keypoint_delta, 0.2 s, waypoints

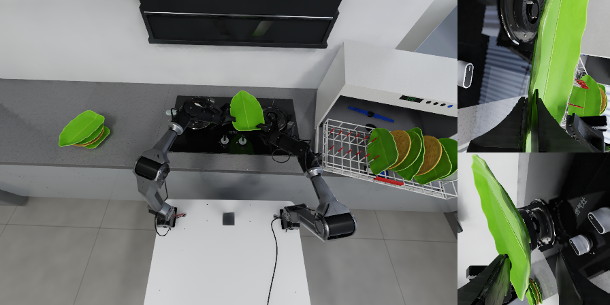R 149 686 491, -57 41 71, 10 90 -43, 40. L 22 678 543, 82 52 24, 51 -85 11, 4. Camera 865, 1 88 48, 100 -1 0

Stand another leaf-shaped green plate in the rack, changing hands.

R497503507504501501503494506 L500500500498504499502496500
